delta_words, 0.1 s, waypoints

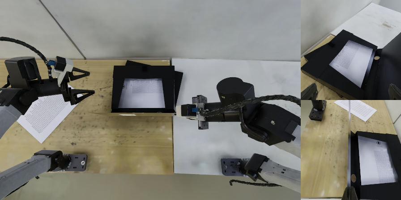R 86 488 120, -82 56 11, 1 -18 98, 2. L -237 496 240, 89 35 30, 38 -21 -90, 93. Camera 737, -2 95 33, 100 2 0

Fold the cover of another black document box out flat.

R down 7 near 16 tipaway 11 cw 2 tipleft 1 close 2 L left 1 down 3 near 2 tipnear 2 open 1
